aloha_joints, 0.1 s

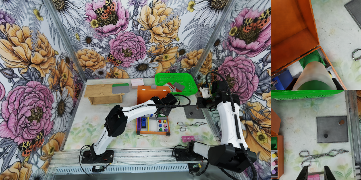R joints -19 66 74 -71 -6 -12, 250 -367 249, 46 -4 -89, -9 -100 0, 25. L joints -63 123 110 -46 -13 -26, 276 -157 146, 43 -33 -84, -57 -82 3, 49. Camera -155 65 881, 65 -2 -76, -2 -100 0
[-1.107, 2.154, 1.914, -0.808, -0.235, -0.448, 0.51, -0.324, 1.153, 1.291, -1.247, -0.099, -0.210, 0.26]

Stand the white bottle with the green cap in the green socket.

[-1.096, 2.179, 1.893, -0.747, -0.233, -0.432, 0.07, -0.324, 1.153, 1.291, -1.247, -0.099, -0.210, 0.27]
